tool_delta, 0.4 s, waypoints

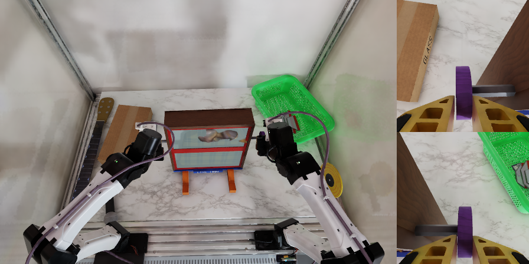R 231 733 418, -4 68 74, 100 1 5, 12. L -173 732 404, 2 66 75, 100 -2 -1, 12. Camera 986, -1 85 52, 100 1 0

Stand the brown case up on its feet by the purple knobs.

R492501500498498500488 L494495500503498500488
